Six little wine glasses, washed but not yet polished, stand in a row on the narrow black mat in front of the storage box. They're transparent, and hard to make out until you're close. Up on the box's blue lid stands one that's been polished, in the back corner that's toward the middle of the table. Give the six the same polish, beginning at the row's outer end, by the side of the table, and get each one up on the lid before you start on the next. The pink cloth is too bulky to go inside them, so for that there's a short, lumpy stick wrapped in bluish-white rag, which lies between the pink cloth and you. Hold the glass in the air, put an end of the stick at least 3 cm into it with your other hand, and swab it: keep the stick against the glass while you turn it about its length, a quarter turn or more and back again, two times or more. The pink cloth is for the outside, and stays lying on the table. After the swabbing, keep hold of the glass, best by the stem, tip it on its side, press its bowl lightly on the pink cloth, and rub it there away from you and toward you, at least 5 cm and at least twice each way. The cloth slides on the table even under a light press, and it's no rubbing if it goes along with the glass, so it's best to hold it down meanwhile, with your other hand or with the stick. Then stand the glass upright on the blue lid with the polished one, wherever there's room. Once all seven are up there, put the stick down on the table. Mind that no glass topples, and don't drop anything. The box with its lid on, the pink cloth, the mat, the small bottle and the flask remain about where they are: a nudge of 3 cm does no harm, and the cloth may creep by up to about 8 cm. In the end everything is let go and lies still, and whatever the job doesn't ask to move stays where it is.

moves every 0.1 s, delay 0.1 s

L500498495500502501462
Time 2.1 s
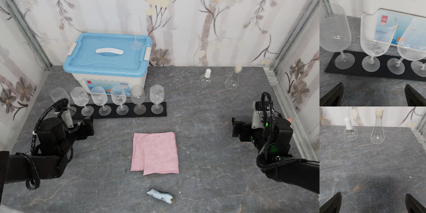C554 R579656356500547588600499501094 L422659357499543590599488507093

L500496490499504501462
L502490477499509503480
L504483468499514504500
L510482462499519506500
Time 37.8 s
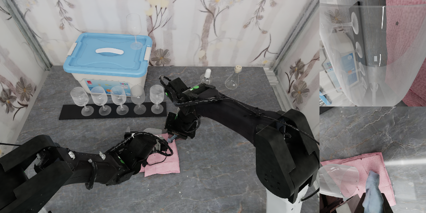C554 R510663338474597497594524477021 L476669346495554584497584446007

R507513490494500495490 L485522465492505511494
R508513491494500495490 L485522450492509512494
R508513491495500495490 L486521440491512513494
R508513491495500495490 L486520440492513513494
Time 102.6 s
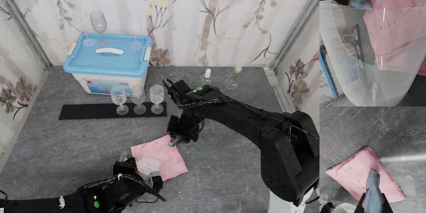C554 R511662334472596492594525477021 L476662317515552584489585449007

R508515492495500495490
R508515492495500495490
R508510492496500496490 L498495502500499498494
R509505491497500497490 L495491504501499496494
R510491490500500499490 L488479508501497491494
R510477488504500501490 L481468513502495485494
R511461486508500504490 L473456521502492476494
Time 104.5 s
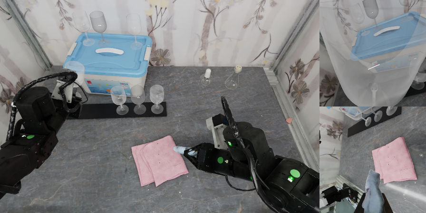C554 R518628310434560544571570510021 L427619369500529596596526492007

R493477505509501509490 L486465590514499476494
R495481505507501508490 L487470587514500481494
R496483504506501507490 L487474583513500484494
R497484503505501506490 L492484565512501488494
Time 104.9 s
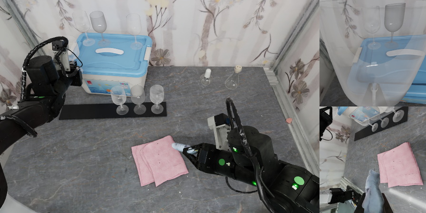C554 R517627311432557547569571513021 L421619398499524597600508499007

R497483503505501506490 L496493551511502491494
R497484502504500505490 L501496530509503494494
R497488501503500504490 L503493521509503496494
R498493500 L503495511507504497494
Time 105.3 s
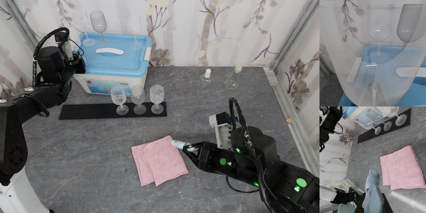C554 R517624312431552549566574515021 L419622410499520598600502501007

R498496500 L503499508505504497494
R499498500 L503499505504504498494
L503499504503503498494
L503499503502503498494
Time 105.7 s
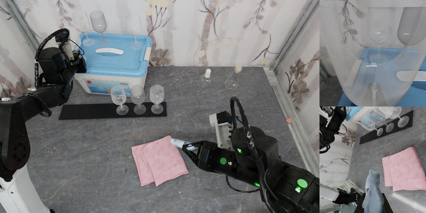C554 R516623312430551550565574515021 L419622411499517599600501501007

L503499503502503498494
L503499503502503499494
L503499503502503499494
L503499502501503499494
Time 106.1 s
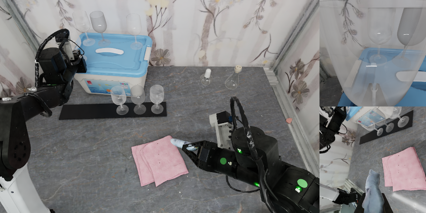C554 R516623312430551550565574515021 L419622412500516599600500500007

L503498501
L502499501
L502499501
L502499501
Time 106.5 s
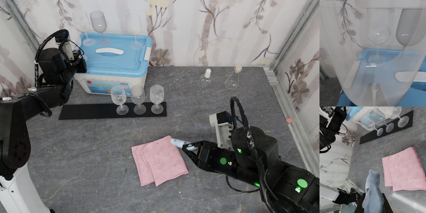C554 R516623312430551550565574515021 L420622412502515599600499499007

hold
hold
hold
L500502500
L500506500
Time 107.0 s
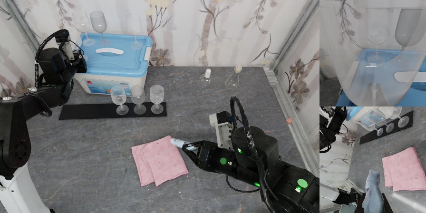C554 R516623312430551550565575515021 L420622412502515599600499498007

L500506500500500500527
L500505500500500500527
L500505500500500500520
hold
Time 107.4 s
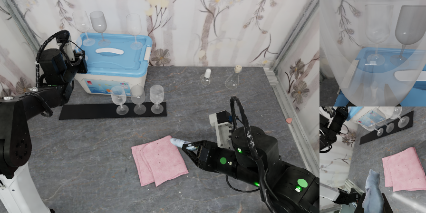C554 R516623312430551550565574515021 L420624412503516599600499498032

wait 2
L499497499
L499495499
L499494493
L499492488
L499488474
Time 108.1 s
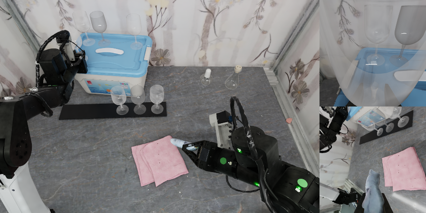C554 R516623312430551550565574515021 L420624412503516599600499497032

L498480461
L498470444
L497460436503499500500
L504459424503501500500
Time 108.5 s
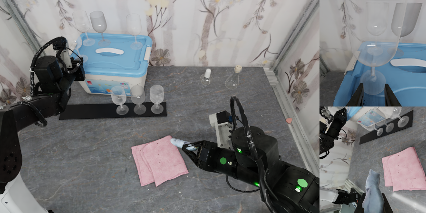C554 R516623312430551550565574515021 L420621397502518598600499498032

L511464417502503500500
L531484414498508501500
L547501416495512501500
L557532430492515502500
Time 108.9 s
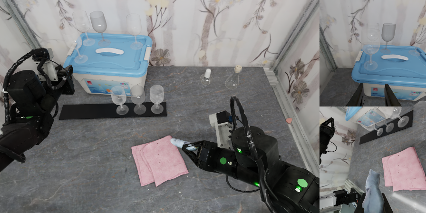C554 R516623312430551550565574515021 L426610371507513599600499493032

L558555442490517502500
L542570465490513502500
L530568480493511502500
L520551494500508502500
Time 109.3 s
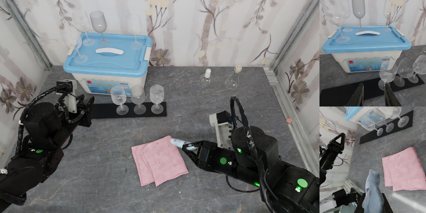C554 R516623312430551550565574515021 L442632355523527593597497476032

L516540501504507501500
L516530506507507501500
L516524509509507500500
L516521514510506500500
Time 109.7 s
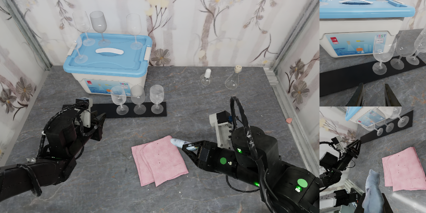C554 R516623312430551550565574515021 L446652356528533590596496471032

L517521517511505499500
L517519521512504499500
L517513527513503499500
L513499527514502498500
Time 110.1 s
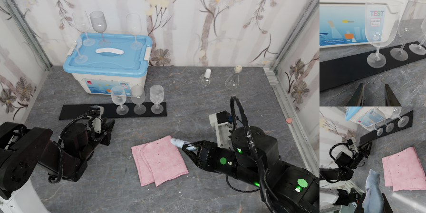C554 R516623312430551550565574515021 L451668360532534588594496467032

L510491523513501498500
L505486513511501499500
L504487507508501499500
L503489502505500500500
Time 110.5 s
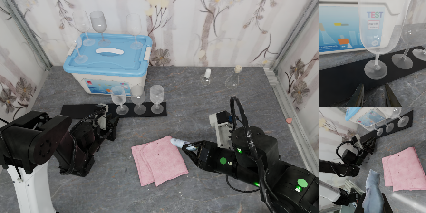C554 R516623312430551550565574515021 L453668366533526591594497466032

L502492501503500500500
L502494500
L501494500
L501495500
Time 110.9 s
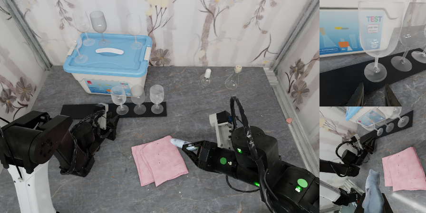C554 R516623312430551550565574515021 L453667366534524591594497466032

L500495500
L500496501
L500497500
L500497500
L499497500
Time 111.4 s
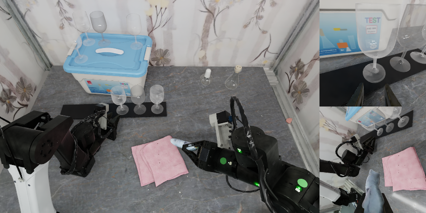C554 R516623312430551550565574515021 L454666366534523591594497465032

L499497501
L499498500
hold
hold
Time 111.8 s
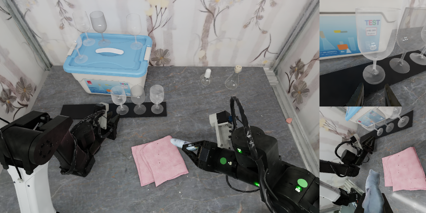C554 R516623312430551550565574515021 L454665366534523591594497465032

hold
L501501504500501500500
L503502508501501500500
L507502519503501500500
L511504528504502500500
L512510530503502500500
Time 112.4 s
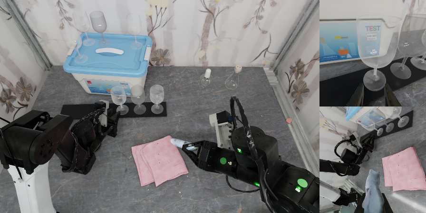C554 R516623312430551550565574515021 L455663371534518592594498465032

L513513527502502500500
L511513519
L508513514500502500500
L505513507
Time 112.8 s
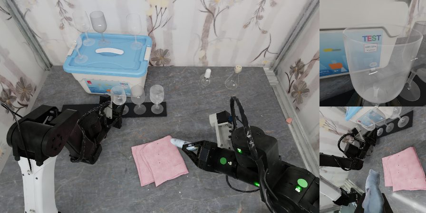C554 R516623312430551550565574515021 L458663379536513592593499464032

L503515504
L502513501
L501512501
L501512501
